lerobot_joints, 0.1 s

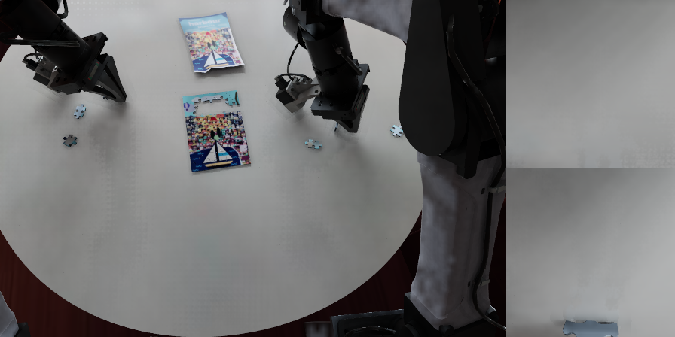R joints 13 131 99 -83 20 -44, 338 -229 20, -32 -41 -85, 86 -50 -8, 6. L joints 0 139 115 -76 28 -72, 425 169 15, -17 -45 -87, 95 -30 -4, 5. Camera 49 -6 545, 38 -8 -92, -9 -99 5
{"right_j1.pos": 12.8, "right_j2.pos": 130.6, "right_j3.pos": 99.1, "right_j4.pos": -82.7, "right_j5.pos": 20.2, "right_j6.pos": -44.0, "right_grip.pos": 6, "left_j1.pos": -0.3, "left_j2.pos": 139.2, "left_j3.pos": 114.7, "left_j4.pos": -75.6, "left_j5.pos": 27.6, "left_j6.pos": -71.6, "left_grip.pos": 6}

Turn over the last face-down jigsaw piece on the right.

{"right_j1.pos": 16.7, "right_j2.pos": 129.1, "right_j3.pos": 98.6, "right_j4.pos": -78.3, "right_j5.pos": 20.1, "right_j6.pos": -44.2, "right_grip.pos": 5, "left_j1.pos": 3.3, "left_j2.pos": 138.8, "left_j3.pos": 115.3, "left_j4.pos": -75.2, "left_j5.pos": 27.3, "left_j6.pos": -71.4, "left_grip.pos": 5}
